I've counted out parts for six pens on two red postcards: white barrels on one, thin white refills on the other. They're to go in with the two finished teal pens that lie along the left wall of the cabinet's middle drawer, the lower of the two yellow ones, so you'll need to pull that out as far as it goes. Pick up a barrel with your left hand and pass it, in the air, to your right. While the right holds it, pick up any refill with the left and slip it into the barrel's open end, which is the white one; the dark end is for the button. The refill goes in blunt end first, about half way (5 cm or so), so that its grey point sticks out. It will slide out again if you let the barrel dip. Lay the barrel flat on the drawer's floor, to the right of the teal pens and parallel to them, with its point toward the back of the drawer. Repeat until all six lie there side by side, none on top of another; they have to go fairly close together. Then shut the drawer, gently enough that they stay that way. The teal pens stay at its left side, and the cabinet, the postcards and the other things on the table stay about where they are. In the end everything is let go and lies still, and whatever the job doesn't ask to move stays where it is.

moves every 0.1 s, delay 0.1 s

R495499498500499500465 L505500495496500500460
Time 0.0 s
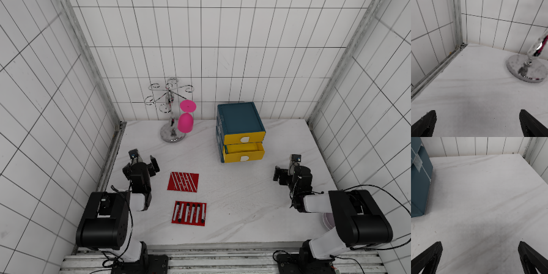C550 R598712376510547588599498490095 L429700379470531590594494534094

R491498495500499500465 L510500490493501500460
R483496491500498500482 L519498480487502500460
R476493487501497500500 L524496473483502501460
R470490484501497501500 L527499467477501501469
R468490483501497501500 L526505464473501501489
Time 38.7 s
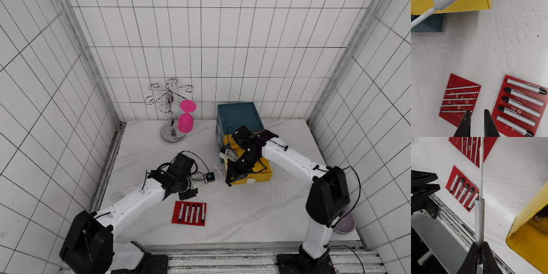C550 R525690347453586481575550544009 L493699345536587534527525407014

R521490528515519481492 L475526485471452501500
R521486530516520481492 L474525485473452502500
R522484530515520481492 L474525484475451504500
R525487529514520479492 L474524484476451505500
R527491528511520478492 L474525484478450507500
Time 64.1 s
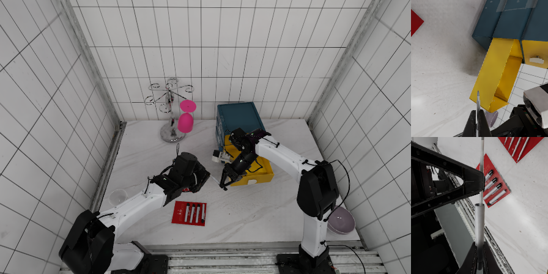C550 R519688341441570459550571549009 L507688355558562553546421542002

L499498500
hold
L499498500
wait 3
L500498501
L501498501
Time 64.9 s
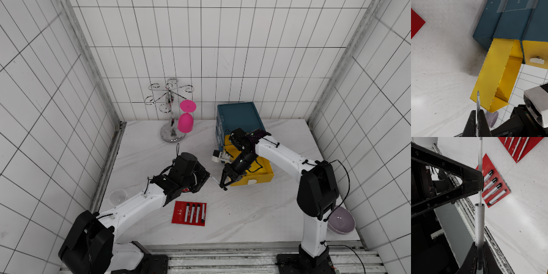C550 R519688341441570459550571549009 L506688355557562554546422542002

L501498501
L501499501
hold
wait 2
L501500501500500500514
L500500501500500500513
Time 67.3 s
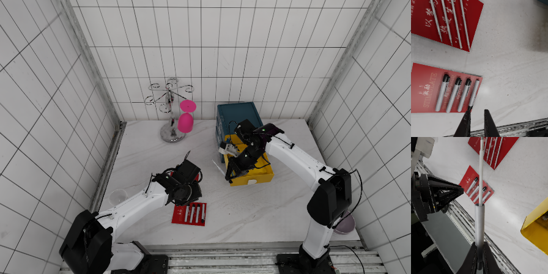C550 R524679345448583479568555548009 L492704336528593526592467520014

R529503525511521478492 L474538470486526526500
R530504525511521478492 L477535475488521520500
R530504526511521478492 L481533480491517516500
R530505527511521478492 L485532485494511511500
R530506527510521477492 L486535486495507508500
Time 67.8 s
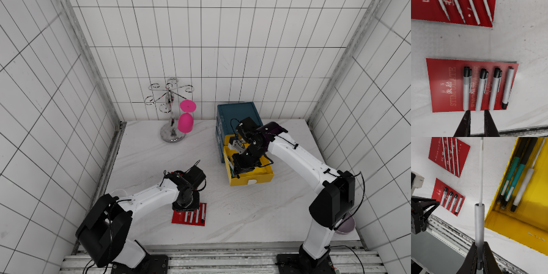C550 R533681352467594497588532536009 L487716329510599509600490498014

R529508526509520477492 L489527489496504506500
R527511525508519477492 L491517492497503504500
R523515522505517479492 L493509494498502503500
R520516518503514482492 L492508493497502504500
R514512514503510486492 L491508491497501504500
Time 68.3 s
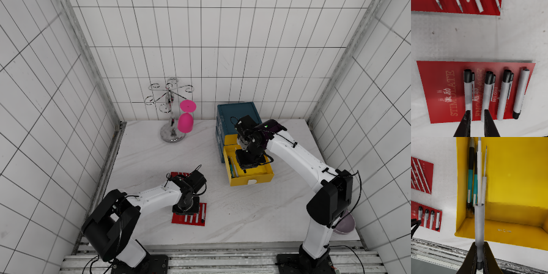C550 R541682358486599509597512521009 L486722328508599508600493494014

R510508510503507490492 L490508491496501504500
R506506509503505493492 L491508491497501504500
R504506508503504494492 L493506493497501503500
R503506508502503495492 L495503496
R503506507502503495492 L498501498
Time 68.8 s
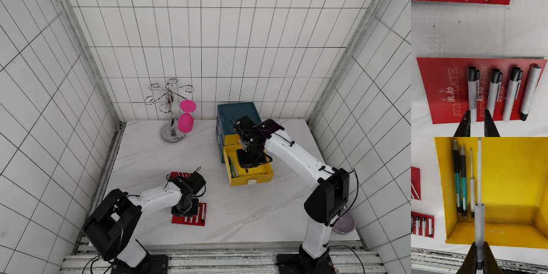C550 R544684360494599510599504514009 L484724327506600506600495493014

R502506507502502496492 L498500498
R502504505501502497492 L498500499
R501502504
R500500503
hold
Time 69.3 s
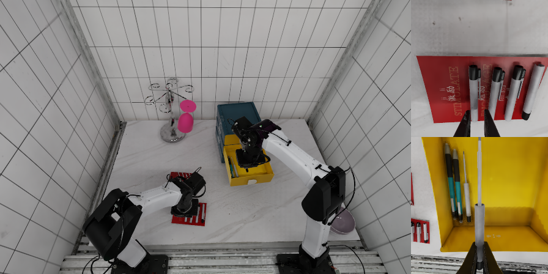C550 R544685362499599511599500512009 L484724326505600505600496493014

hold
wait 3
R498509502 L499506498498500502500
R497518503 L497512495496500504500
R497532506501500501492 L496515494495500505500
R497543507501501501492 L496514495495500504500
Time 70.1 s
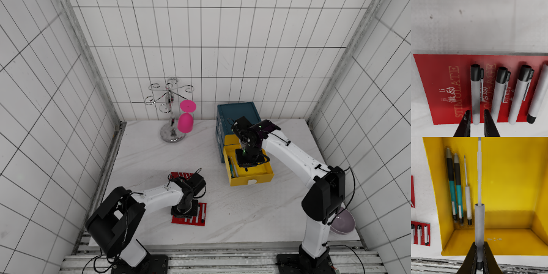C550 R544686363498599513599500512009 L483725325503600503600497493014

R497542509503501502492 L497508497497499503500
R496534512505501504492 L499503499
R497527510504501503492 L499503499
R498522507501500501492 L499503499
R499517504 L499503499
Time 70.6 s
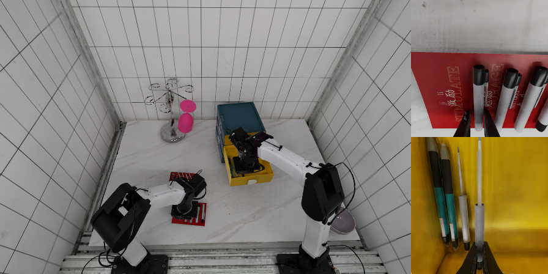C550 R543701364497599514599501512009 L482728324500600499600500493014

R501517501497500499492 L499503499
R503514498497500498492 L499503499499499501486
R503511496497500498492 L499503499499500501486
R503508496 L498503499499500501492
R504506497 L498503499499499501492
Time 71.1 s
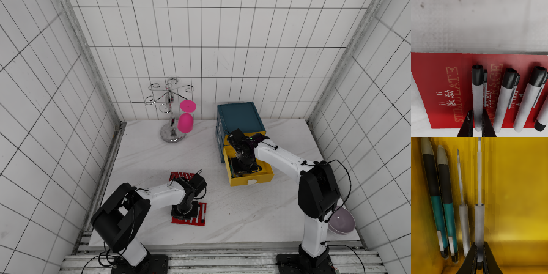C550 R542705366498599513599501512009 L483728324500600499600500493009

R505506497498500499514 L501494503503499498492
R505506497498500499506 L505485506506500495492
R504506496 L506476507507502495492
R504505496 L506469507507505494492
R502495498501500501500 L510468509509516494492
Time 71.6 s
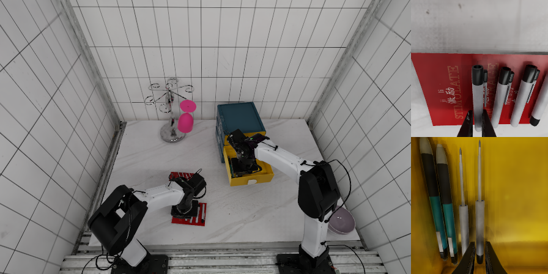C550 R542705365498599513599501512015 L483726325502600502600498492009

R501484500504500503500 L514468513511527493492
R501474499503500502500 L518469515515536492492
R501464498503500502500 L521469516517542492492
R501445494502500502500 L524468518520544492492
R501430491502500501500 L527468519521546492492
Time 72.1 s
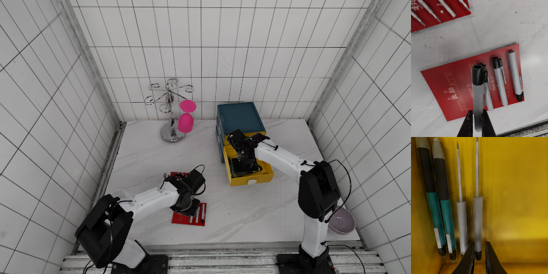C550 R542703365499599512599500512015 L486718327510599510591495459009

R500425484498498503515 L529467521524546492492
R501428477495496504515 L530465522525546492492
R495452469488489509509 L531463522527546493492
R489476465483483513500 L532463522528546494492
R482494463480478517500 L532462522530545495492
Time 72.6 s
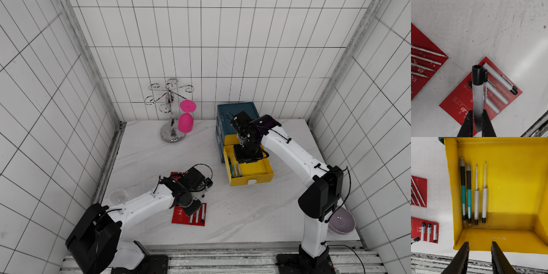C550 R540681363492599511599506516029 L491711332521595522558506419009

R477499467481476521500 L533461522531544496492
R474500472483476525500 L533459521533543497492
R472501473484476527500 L533459521534543498492
R471502472485476529500 L532458521535542499492
R469501473487476531500 L530458521536540500492
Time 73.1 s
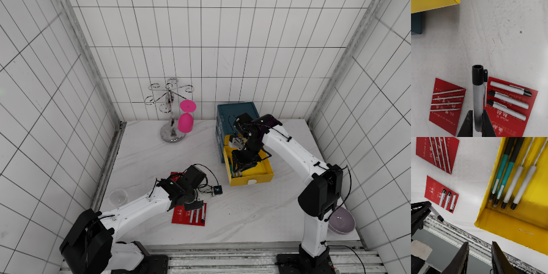C550 R534681354473596489589530534029 L498704337533588534515530406009

R469499476489478533500 L530458520537539501492
R469496478491479534500 L531457519539539502492
R473494483493483530500 L530458518539536503492
R477493486495487526500 L529459517539534503492
R483491491497492519500 L528467517532527501492
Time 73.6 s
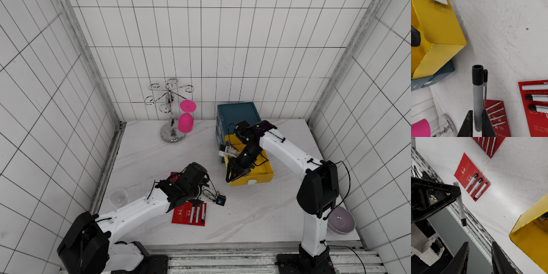C550 R526685345450579464563561548029 L506695344545577546466562430009

R489491494498495514500 L527474518526520499492
R489494495499497510500 L523478514518513497492
R489499493499498507500 L518483509512508495492
R487503491498499506500 L514483506508505494492
R486503491499499506500 L512482504507503493492
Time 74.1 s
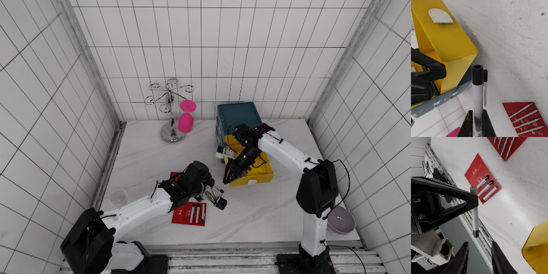C550 R523686344445574461555567550029 L510693348550569551450572451009

R484500490499500506500 L511484503506503494492
R484497490499500506500 L510484503505502494492
R487492492499500506500 L508486502504502494492
R491488495500500506500 L506489501503501495492
R492487495500500506500 L506488501503501495492
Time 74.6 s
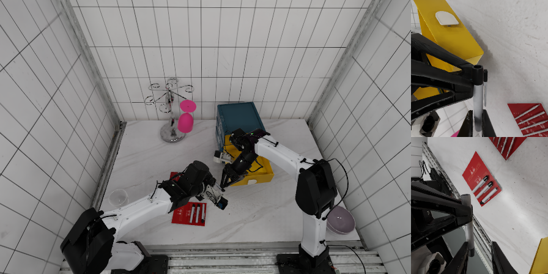C550 R521691342445573460555568549029 L512691348552567553451574455009

R493487494500499505500 L505489501502501496492
R494487494500499505500 L504490500501501497492
R495488494500499504500 L503493500
R496488495500500504500 L501496499
R497489496500500504500
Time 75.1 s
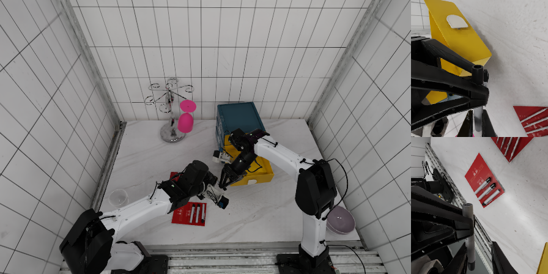C550 R519690342443572460553569549030 L513689349556563554453577457009

R498490497500500503500
R499494498
L498501500
L498503499
L498504499
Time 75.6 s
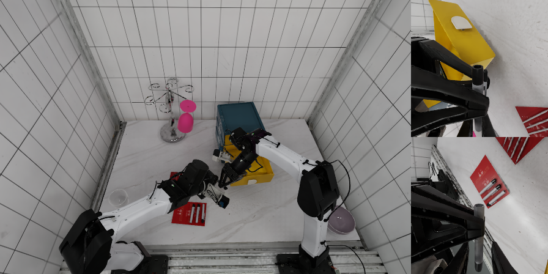C550 R519687341441570460551571549030 L514688349556563554454578458009

L498504500
L499503500
hold
hold
hold
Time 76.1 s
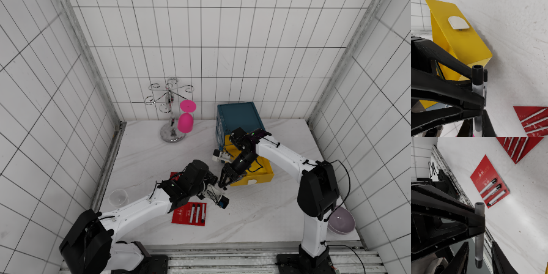C550 R519687341441570460551571549030 L514688349556564553453577457009

hold
hold
R500501501500500500470
R500501501500500500470
R500500501500500500488
R500501501500500500492
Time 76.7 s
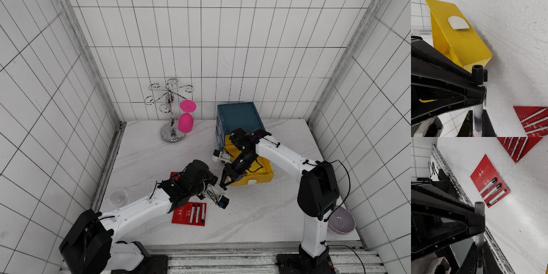C550 R519687341441570460551571549009 L514688349556564553453577457009

R500501501500500500492
R500500501500500500492
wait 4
L500500501500500500514
L499501501500500500512
L499501501500500500510
hold
R500502500
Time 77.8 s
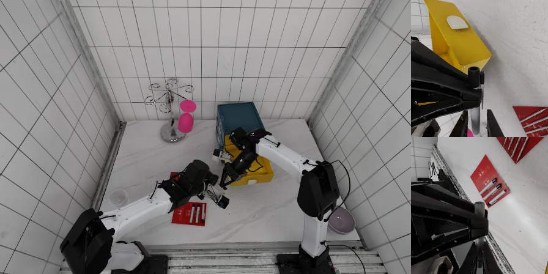C550 R519687341441570460551571549009 L514689349555564553453577456020

R500502500
R500502500 L494493494
R500502500 L488487488499500499500
R500502500 L478489486490491495500
R500502500 L470496486480483492500
R500502500 L469511491470476490500
R500502500 L471520494465472489500
R500502500 L475523496464469488500
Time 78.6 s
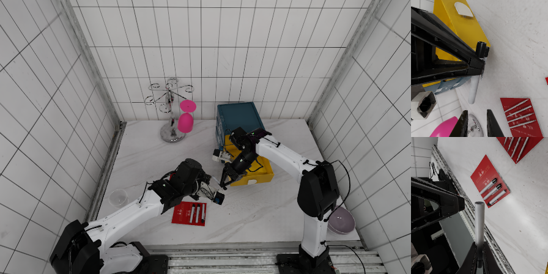C550 R519687341441570460551571549009 L507686347552566553464574443020

R500502500 L477524497463467487500
R500502500 L478526498463465488489
R500502500 L478525498464464488489
R500502500 L479523498466462489494
L480523499467461490500
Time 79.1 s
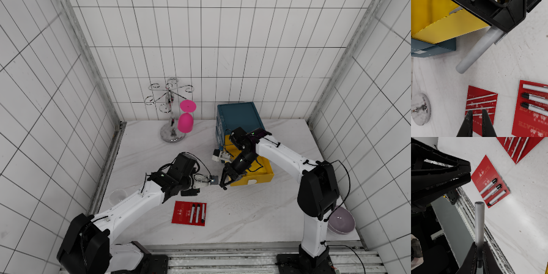C550 R519687341441570460551571549009 L496694349541580543510543410009

L480523500468460491500
L480523501469459492500
L480522501470458493500
L481522501472457494500
L482521502473456496500
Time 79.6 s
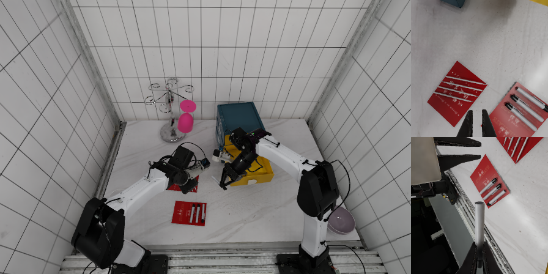C550 R519687341441570460551571549009 L489702353530590532558510419009

L481522503474455497500
L480522505475454499500
L479522505477453501500
L479522505478452503500
L478522506479452505500
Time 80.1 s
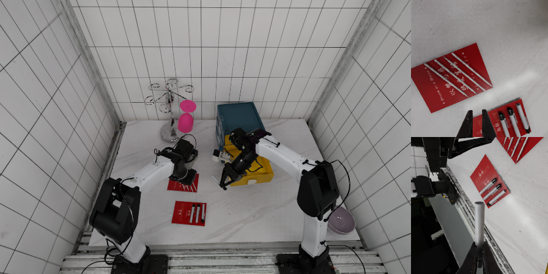C550 R519687341441570460551571549009 L484709358520596520591489461009

L477522506480451506500
L476522506481451508500
L478524503483456508500
L480526500485461509500
L483529495489473507500
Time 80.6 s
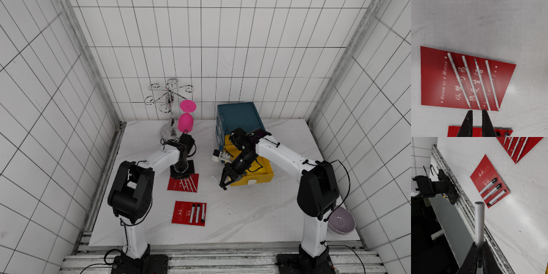C550 R519687341441570460551571549009 L480716365510599511599489512009

L485529491491482506500
L488521490494490505500
L489515490495494505500
L489511489495497505500
L489509489495498505500
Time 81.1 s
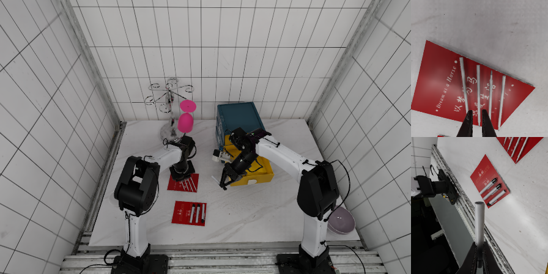C550 R519687341441570460551571549009 L478723367505600506593493535009

L489509488494499505500
L490509487494499504500
L491508488495499504500
L492506490496499503500
L495503494497500502500
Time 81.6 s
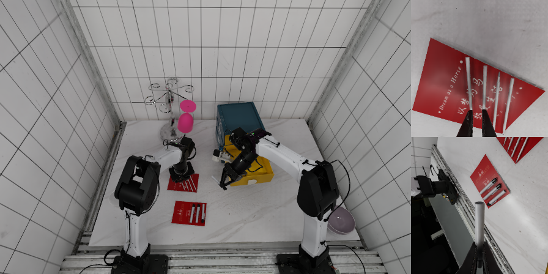C550 R519687341441570460551571549009 L477725365502600504593496536009

L497501497
hold
hold
hold
L501499501
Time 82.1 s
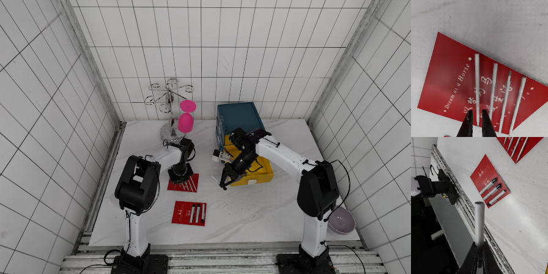C550 R519687341441570460551571549009 L476726364501600502593499537009

L501499501
L501499501
L501499501
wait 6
L501499501
hold
L501503500499500500500
L500507498498500501500
L500510497
L500511497497500501500
L500508498
L500506499
L501503499
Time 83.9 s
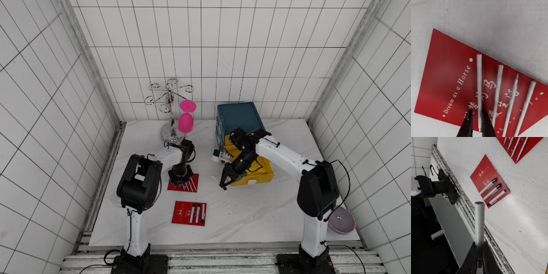C550 R519687341441570460551571549009 L475728363500600499593500537009

L501502500
L501502500
L501502500
L501502500
L501502500
L500502500500500500490
L500502500500500500490
L499502499
L499502498
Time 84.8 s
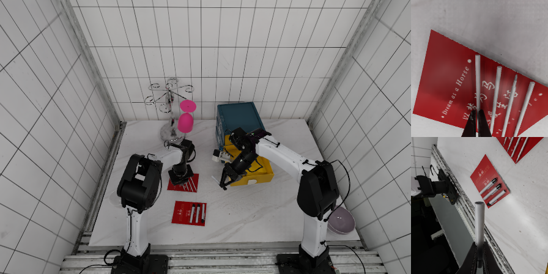C550 R519687341441570460551571549009 L476728364500600499593500537002

L499502498
L499502498
L499502499
L500493502502500499498
L501484504505500498498
L503476504506504498498
L503468503507508497498
L506463502511520495498
L507459501514531494498
L510460499516540493498
L513463501518545493498
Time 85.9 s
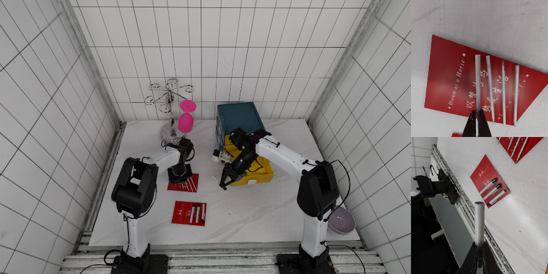C550 R519687341441570460551571549009 L475724363502600504597497524002

L516465503520548494498
L518464504522550495498
L519463506524551496498
L520462507526551496498
L519462508527550498498
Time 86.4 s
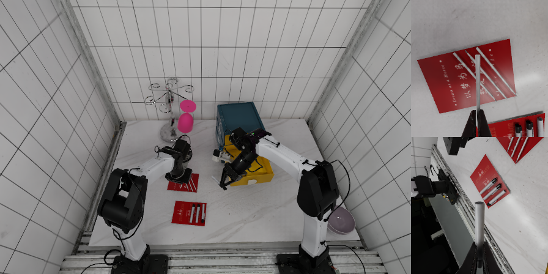C550 R519687341441570460551571549009 L478716361512598518593495464002

L520461508529550499498
L520460509530549501498
L521460510531549502498
L521459511533548503498
L521459511534547504498
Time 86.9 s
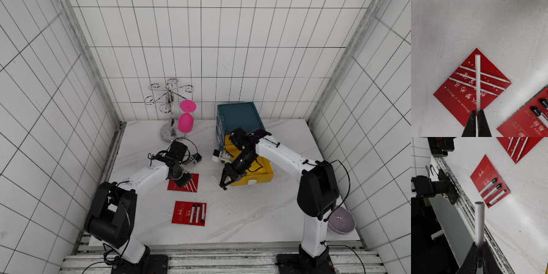C550 R519687341441570460551571549009 L481709362523592532559513420002

L521458510535546506498
L521457511537546507498
L521456512538545508498
L520456512539544509498
L521454513540542510498
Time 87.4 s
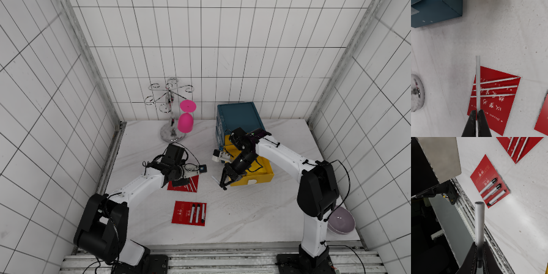C550 R519687341441570460551571549009 L484702363533583545508545411002

L521453512540541511498
L523455508537535509498
L525457503534530508498
L526463496526522504498
L526467491519515500498
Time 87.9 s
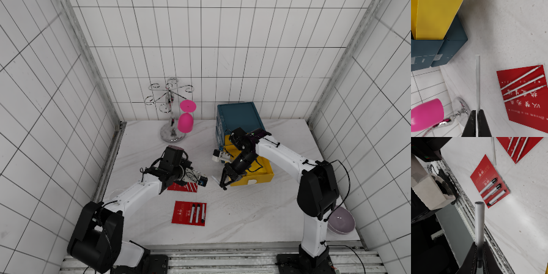C550 R519687341441570460551571549009 L489696365541573555465569436002

L518470495514508497498
L511473499511504496498
L505474503509501496498
L505474503509501495498
L505475502508501495498
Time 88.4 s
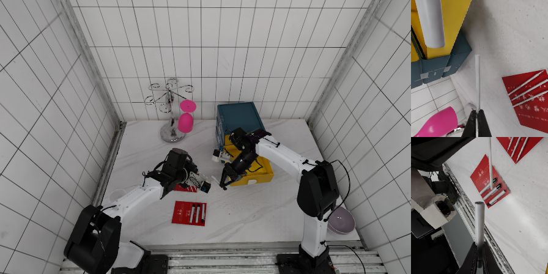C550 R519687341441570460551571549009 L493695363544570556457572445002

L506475502508502495498
L505477502507502496498
L504485501504501497498
L504493501
L503497500
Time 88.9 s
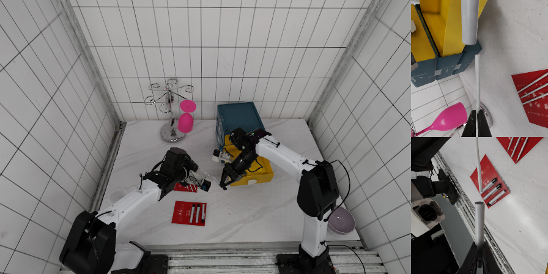C550 R519687341441570460551571549009 L494689363546565561459576450002

L502498501
L502498501
L501498501
L501498501
L501498501
hold
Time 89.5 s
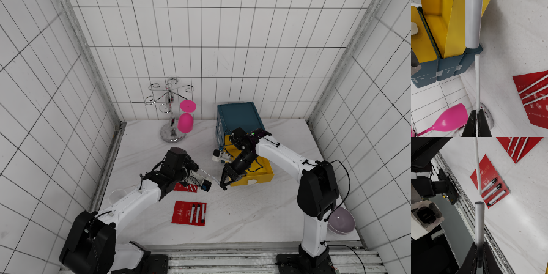C550 R519687341441570460551571549009 L495689363547564560459577450002

hold
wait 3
L502501498500502500498
L505500497500503500498
L506500496500504500498
L508500495501504501498
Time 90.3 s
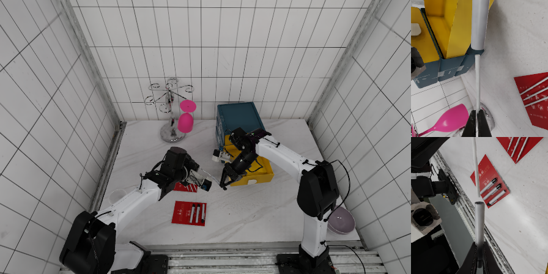C550 R519687341441570460551571549009 L495688363549563560460577451002

L509500494501504501498
L507501495501504501498
L506501496501503501498
L505501496501503501498
L506501496501503501498
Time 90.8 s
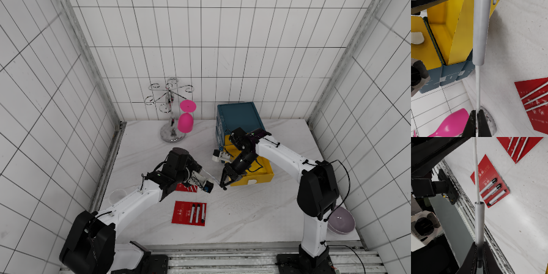C550 R519687341441570460551571549009 L498688362551563558459577452002

L506501496501503501498
L507501495501503501498
L507501495501503501498
L507501495501503501498
L506501496
